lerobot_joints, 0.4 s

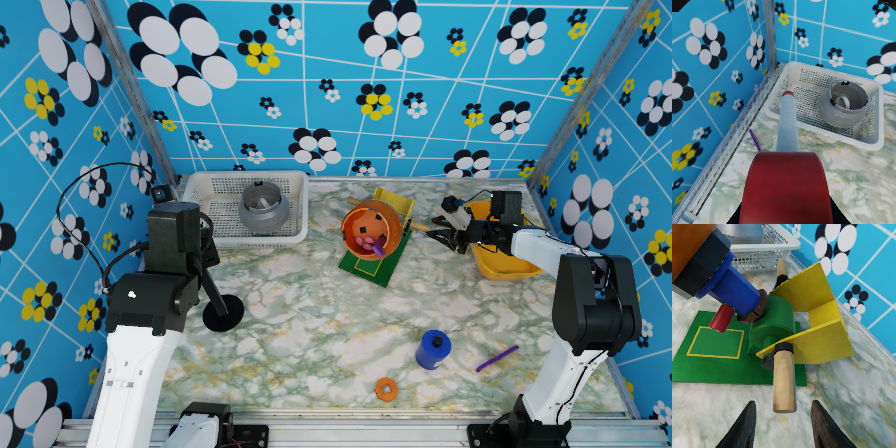R joints 0 109 70 -7 -48 -48, 466 -183 124, 47 75 -47, 88 -45 16, 41. L joints -4 55 74 -55 -21 -16, 274 345 328, 77 31 -56, 38 -93 0, 39. Camera -126 86 876, 62 -2 -78, -1 -100 2
{"right_j1.pos": -0.4, "right_j2.pos": 109.0, "right_j3.pos": 70.2, "right_j4.pos": -6.7, "right_j5.pos": -48.4, "right_j6.pos": -48.4, "right_grip.pos": 45, "left_j1.pos": -4.0, "left_j2.pos": 55.2, "left_j3.pos": 74.0, "left_j4.pos": -55.1, "left_j5.pos": -21.3, "left_j6.pos": -15.8, "left_grip.pos": 42}

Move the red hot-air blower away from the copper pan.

{"right_j1.pos": -0.4, "right_j2.pos": 109.0, "right_j3.pos": 70.2, "right_j4.pos": -6.7, "right_j5.pos": -48.4, "right_j6.pos": -48.4, "right_grip.pos": 44, "left_j1.pos": 24.2, "left_j2.pos": 50.1, "left_j3.pos": 70.0, "left_j4.pos": -49.4, "left_j5.pos": 9.5, "left_j6.pos": 3.7, "left_grip.pos": 0}
